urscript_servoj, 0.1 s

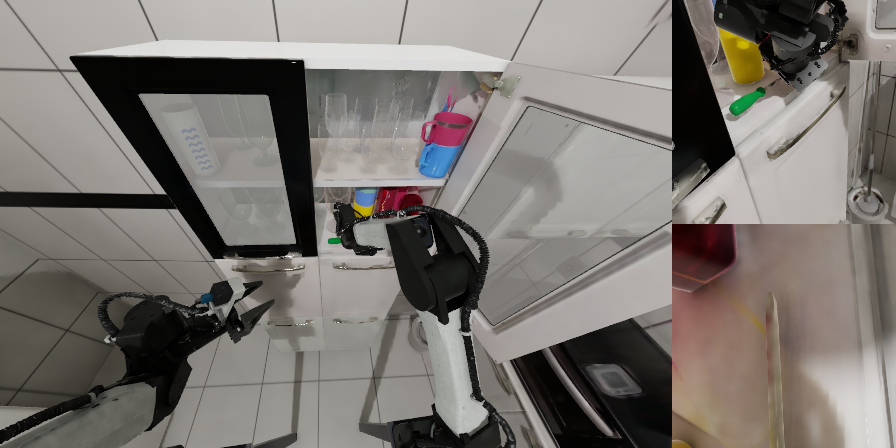R joints 16 131 87 -21 44 113, 504 -217 19, 48 -59 -65, -77 7 -63, 5. L joints 3 74 10 47 57 21, 276 113 138, 57 -81 -16, -82 -56 -12, 51. Camera 54 -21 582, 69 -9 -72, -11 -99 2
servoj([0.2792, 2.2815, 1.5127, -0.3725, 0.7682, 1.9692]) # right
rq_move(243) # right
servoj([0.0556, 1.2874, 0.1809, 0.8219, 0.9906, 0.3621]) # left
rq_move(117) # left

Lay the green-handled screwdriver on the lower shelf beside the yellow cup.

servoj([0.2864, 2.2907, 1.5373, -0.4108, 0.8147, 1.9766]) # right
rq_move(255) # right
servoj([0.0525, 1.2995, 0.1784, 0.8139, 0.9888, 0.3686]) # left
rq_move(115) # left
